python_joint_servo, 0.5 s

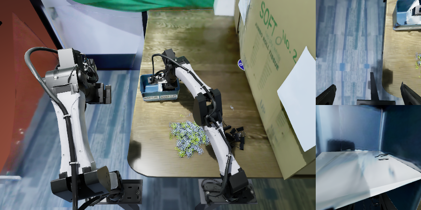R joints 24 152 147 -63 -1 -76, 545 9 68, 35 17 -92, 92 13 37, 32. L joints 13 76 99 -85 5 11, 267 280 321, 48 3 -88, 3 -100 -2, 92. Camera -149 42 866, 57 2 -82, 0 -100 -2
right.servo_j([0.410, 2.647, 2.559, -1.092, -0.013, -1.322])
right.gripper.move(0.032)
left.servo_j([0.235, 1.328, 1.724, -1.486, 0.094, 0.192])
left.gripper.move(0.092)

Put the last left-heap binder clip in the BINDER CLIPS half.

right.servo_j([0.411, 2.641, 2.527, -1.070, -0.014, -1.322])
right.gripper.move(0.027)
